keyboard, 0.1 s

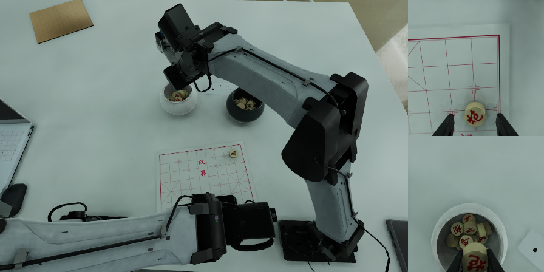R -85 426 381, -37 83 42, 77 2 64, 25. L 65 519 -18, 27 96 3, 8 0 -100, 45. Camera 561, -1 92 40, 100 1 0

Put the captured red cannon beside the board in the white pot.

R> a1 f1 w1 x11
